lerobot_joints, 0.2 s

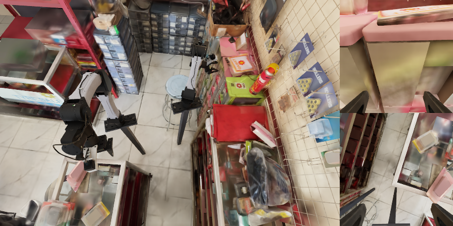R joints -13 76 99 -85 -5 -11, 271 -276 594, 46 -1 -89, -2 -100 0, 92. L joints 150 143 62 45 73 37, -283 581 250, 29 94 -19, 95 -30 -2, 77. Camera 466 -26 1313, -39 11 -91, 28 96 0
{"right_j1.pos": -13.3, "right_j2.pos": 76.0, "right_j3.pos": 99.4, "right_j4.pos": -85.4, "right_j5.pos": -5.2, "right_j6.pos": -11.0, "right_grip.pos": 100, "left_j1.pos": 149.6, "left_j2.pos": 143.4, "left_j3.pos": 61.8, "left_j4.pos": 45.2, "left_j5.pos": 72.7, "left_j6.pos": 36.8, "left_grip.pos": 84}

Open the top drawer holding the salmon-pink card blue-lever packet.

{"right_j1.pos": -13.3, "right_j2.pos": 76.0, "right_j3.pos": 99.4, "right_j4.pos": -85.4, "right_j5.pos": -5.2, "right_j6.pos": -11.0, "right_grip.pos": 100, "left_j1.pos": 148.9, "left_j2.pos": 143.3, "left_j3.pos": 60.9, "left_j4.pos": 46.0, "left_j5.pos": 69.9, "left_j6.pos": 34.2, "left_grip.pos": 84}
